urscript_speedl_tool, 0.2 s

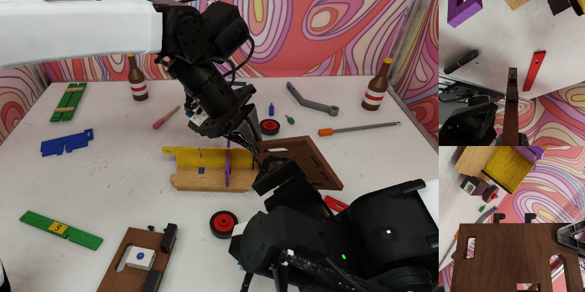R 98 354 298, -9 28 96, -58 -79 18, 92. L 52 336 364, 59 79 -20, 55 -21 81, 10. Camera 495, -2 68 74, 100 3 0

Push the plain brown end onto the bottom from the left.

speedl(in_tool([0.010, 0.007, -0.017, 0.23, 0.07, 0.08]), a=5) # right
rq_move(9) # right
speedl(in_tool([0.006, 0.023, -0.060, -0.16, 0.06, 0.06]), a=5) # left
rq_move(255) # left
